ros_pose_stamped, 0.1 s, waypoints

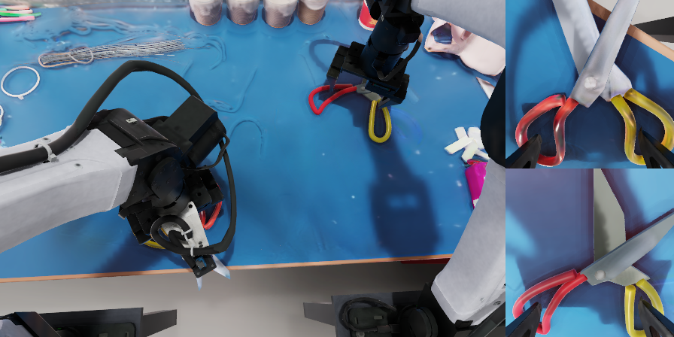R 414 -240 26, 2 0 -100, -44 -90 0, 92. L 197 94 21, 1 -1 -100, -45 89 -1, 92. Camera 58 0 543, 37 -5 -93, -6 -100 3
right_pose: {position: {x: 0.4142, y: -0.2398, z: 0.0259}, orientation: {x: 0.974, y: -0.227, z: 0.009, w: 0.000}}
right_gripper: {position: 0.0918}
left_pose: {position: {x: 0.1971, y: 0.0941, z: 0.0210}, orientation: {x: -0.231, y: 0.973, z: -0.005, w: 0.006}}
left_gripper: {position: 0.0918}

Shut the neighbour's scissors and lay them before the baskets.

right_pose: {position: {x: 0.4115, y: -0.2398, z: 0.0136}, orientation: {x: 0.974, y: -0.225, z: -0.002, w: 0.002}}
left_pose: {position: {x: 0.1920, y: 0.0955, z: 0.0133}, orientation: {x: -0.239, y: 0.971, z: 0.000, w: 0.002}}
